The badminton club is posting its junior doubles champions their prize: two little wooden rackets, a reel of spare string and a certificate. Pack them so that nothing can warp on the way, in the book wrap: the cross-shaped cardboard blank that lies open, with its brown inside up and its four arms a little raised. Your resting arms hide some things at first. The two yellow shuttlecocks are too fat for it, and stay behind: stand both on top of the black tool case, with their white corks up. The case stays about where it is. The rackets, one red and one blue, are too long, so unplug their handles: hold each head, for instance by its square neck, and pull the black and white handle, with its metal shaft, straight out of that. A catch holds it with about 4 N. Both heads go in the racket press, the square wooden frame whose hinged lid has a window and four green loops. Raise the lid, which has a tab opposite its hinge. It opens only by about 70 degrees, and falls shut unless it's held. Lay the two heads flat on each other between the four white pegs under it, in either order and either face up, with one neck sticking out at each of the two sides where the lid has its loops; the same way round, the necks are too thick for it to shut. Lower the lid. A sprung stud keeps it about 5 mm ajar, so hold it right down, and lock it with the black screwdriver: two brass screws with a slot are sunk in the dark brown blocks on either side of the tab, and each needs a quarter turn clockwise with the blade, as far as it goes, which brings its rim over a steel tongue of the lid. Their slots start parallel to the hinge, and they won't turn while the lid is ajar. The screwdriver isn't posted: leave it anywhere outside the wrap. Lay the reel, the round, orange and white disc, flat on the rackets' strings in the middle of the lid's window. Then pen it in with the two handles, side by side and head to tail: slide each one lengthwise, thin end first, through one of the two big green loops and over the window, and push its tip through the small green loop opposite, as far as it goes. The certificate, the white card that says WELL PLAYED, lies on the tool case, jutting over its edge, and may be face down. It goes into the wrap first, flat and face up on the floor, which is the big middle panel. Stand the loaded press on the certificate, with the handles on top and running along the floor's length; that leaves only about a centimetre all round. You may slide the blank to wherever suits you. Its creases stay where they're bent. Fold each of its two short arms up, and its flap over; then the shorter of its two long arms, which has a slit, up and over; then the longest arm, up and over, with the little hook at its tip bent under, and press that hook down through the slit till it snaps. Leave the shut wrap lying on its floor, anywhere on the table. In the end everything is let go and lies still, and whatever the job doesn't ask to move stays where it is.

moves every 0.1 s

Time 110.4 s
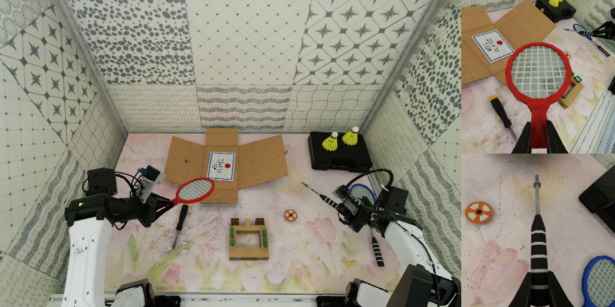C550 R593693354467571562571476566018 L456657339568559544568471433016

R528545526499501522490 L502559487520533493490
R518540519500500518490 L508561487519531493490
R510530515502499514490 L508556490520527493490
R499514510505497510490 L507555492515522490490
R495510504504497508490 L506556492510518488490
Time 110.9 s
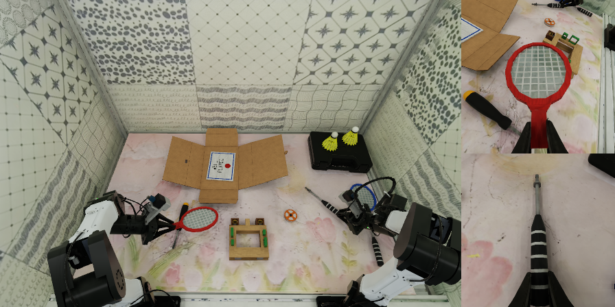C550 R602714359456568558577496563018 L453691335582555518537474411016

R494507499501498506490 L508544492505512487490
R494504496499499505490 L509532492501507487490
R494503494498500504490 L509512495502503489490
R494503493498500505490 L509499496502500491490
R494503493498499504490 L509491496502498492490
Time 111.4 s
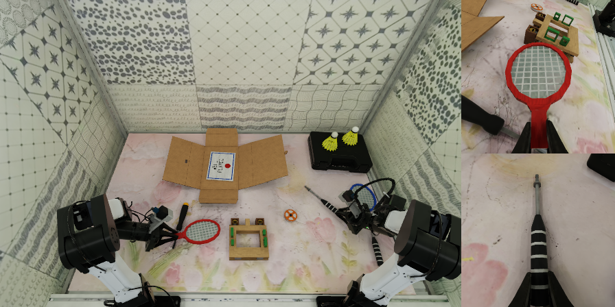C550 R602715360455567559577495564018 L453704333586550508525474407016

R494502493497500505490 L509489496500497492490
R494502493497500505490 L509489495499496491490
R495502494498500504490 L509488495498496491490
R495502494498499504490 L509488496498496491490
R495502495498499503490 L507488499499497493490
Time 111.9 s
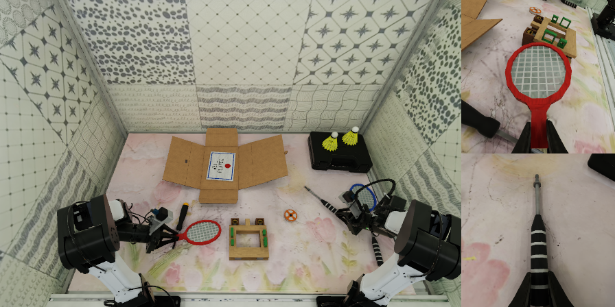C550 R601715359454566559577497564018 L454704332587548509525473407016

R496502496498499503490 L505490500499497494490
R497501497 L503493501500498496490
R498501498 L502496500
hold
hold
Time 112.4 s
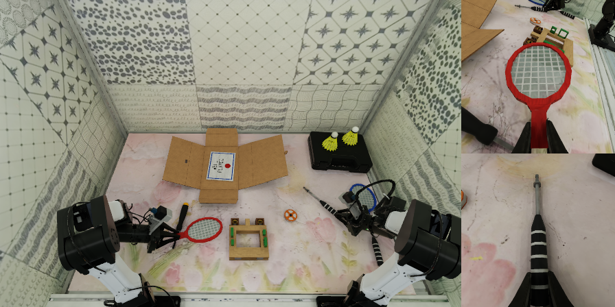C550 R600715358452565558577500564018 L455701332589543511525471408016

hold
hold
hold
R501501500500500499521
R501501500500500499521
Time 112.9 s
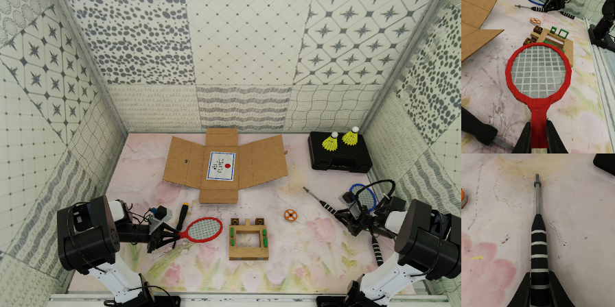C550 R600716358451566557577501564028 L455701332590543511525471408016

R501500501500501499518
R502496505503501498500
R503495506504500498500
R503495505504500498500
R502495505503500499500
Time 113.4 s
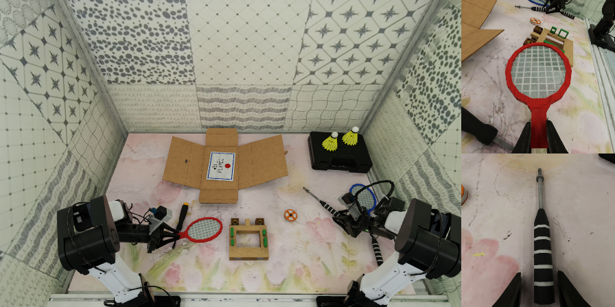C550 R600717357452567556577502564037 L455701332590543511525471408016

R501495504503500499500
R505483499
R510472493
R512462488
R513459485
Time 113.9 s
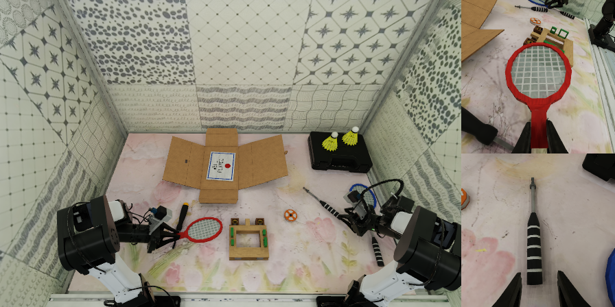C550 R604709356455567560578497562037 L455701332590543511525471408016

R499475483487512502500
R486492480473524504500
R465497481468528502500
R452496481468528499500
R447492483471527496500
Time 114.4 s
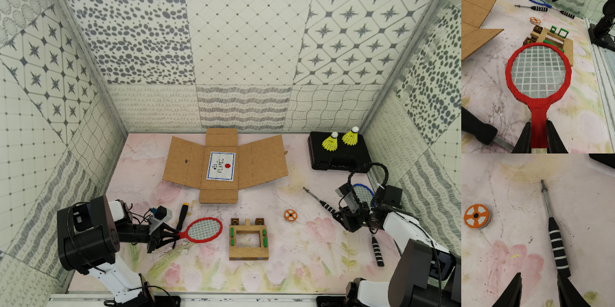C550 R594702352465579551586506550037 L455701332589543511525471408016

R448489485474527494500
R450488487475527493500
R451484492477526492500
R450485493477525491500
R449490492475525490500
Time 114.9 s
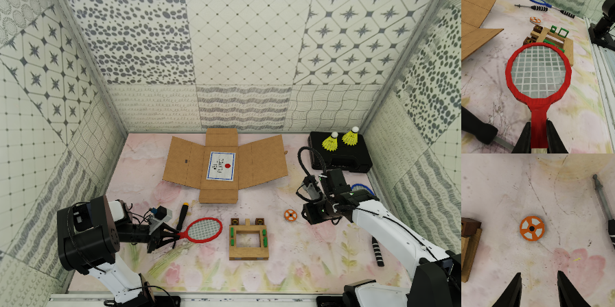C550 R562694348478593529594512533037 L455701332589544511525471408016

R448496489474524489500
R448498488474523488500
R450499486474522486500
R451500485473521485500
R448501489476519486500
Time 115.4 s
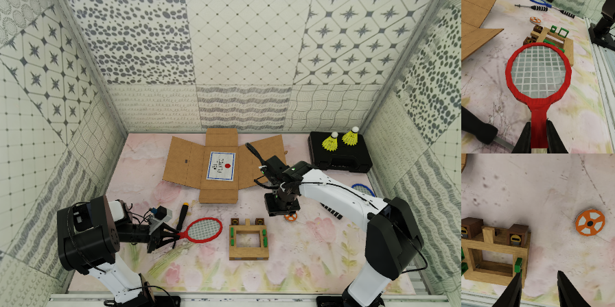C550 R534693348492600502599508513037 L455701332589544511525472408016

R446503493478516486500
R449504499484512491500
R454505504489509494500
R478503499492506495500
R495502496494504495500
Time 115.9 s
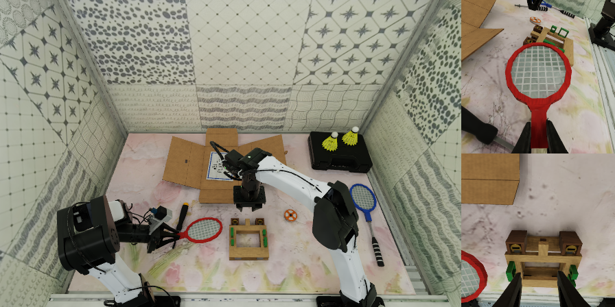C550 R513694351496600491600504502037 L455701332589544511525472408016

R507502492494503495500
R507502493495502495500
R505502496497501496500
R504502497497501497500
R503503498498500497500
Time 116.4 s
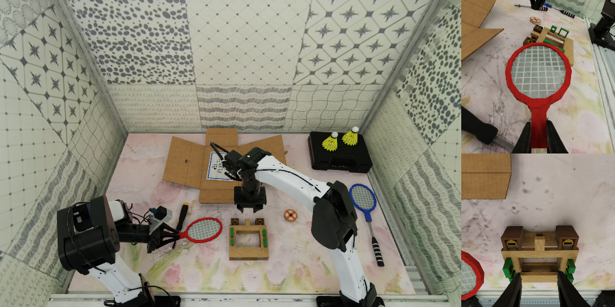C550 R514694350498599488600502500037 L455701332589544511525472408016

R503504498
R502503499
hold
hold
hold
R495511504502500503500
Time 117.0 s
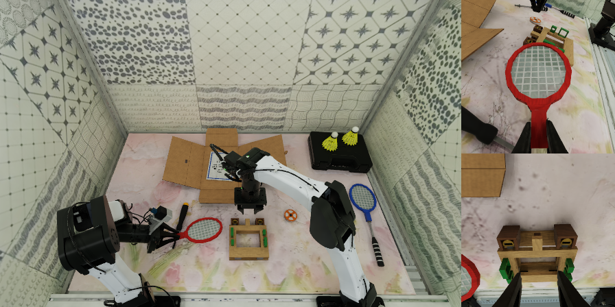C550 R515695349500599487600500500037 L455701332589544511525472408016

R490521508504500504500
R490522508504500504500
R493522505503500503500
R496522501
R499523498500500501500
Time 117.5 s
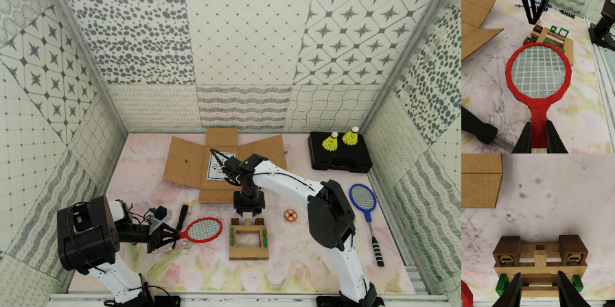C550 R514702350499599487600501500037 L455701332589544511525472408016

R499519498
R497514500501500501500
R497512500
R498511499
R498513498
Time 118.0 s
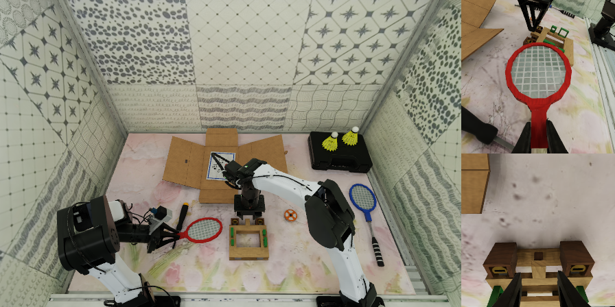C550 R514706349499599487600501500037 L455701332589544511525472408016

R499514497
R499513497500499500500
R498511498
R498509499
R499507499
